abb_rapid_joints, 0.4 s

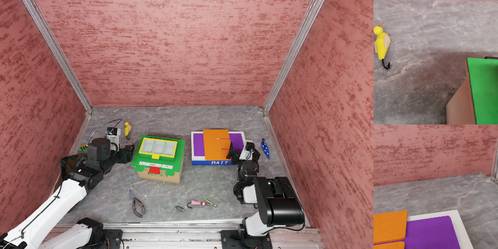R joints 0 89 12 73 7 5, 369 -324 139, 99 -12 -6, -12 -99 -4, 90. L joints -17 58 41 -15 -3 -12, 323 209 197, 82 -20 -53, -15 -98 14, 66. Camera -117 -56 892, 63 0 -77, 0 -100 1
T_ROB_R: MoveAbsJ [-0.3,88.7,11.6,73.4,6.6,4.7], vmax, fine, tool0;
T_ROB_R: g_MoveTo 89.8;
T_ROB_L: MoveAbsJ [-16.8,58.0,41.3,-15.2,-3.4,-12.1], vmax, fine, tool0;
T_ROB_L: g_MoveTo 65.9;

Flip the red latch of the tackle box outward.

T_ROB_L: MoveAbsJ [-29.4,57.1,58.5,-46.8,-5.0,-3.2], vmax, fine, tool0;
T_ROB_L: g_MoveTo 66.1;
